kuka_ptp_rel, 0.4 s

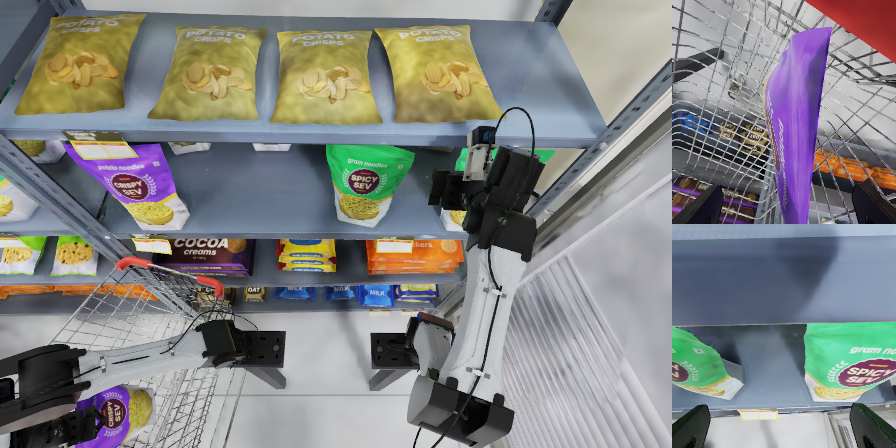R joints -19 53 65 -49 -15 -10, 275 -251 292, 81 0 -59, -1 -100 -2, 92. L joints 116 142 89 -43 6 -80, -158 572 -120, 13 -4 -99, -27 96 -8, 84. Camera -147 0 861, 49 -2 -87, 1 -100 2

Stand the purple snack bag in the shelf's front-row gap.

L: PTP_REL {A1 -0.08, A2 0.83, A3 -0.36, A4 1.14, A5 0.01, A6 -0.08}
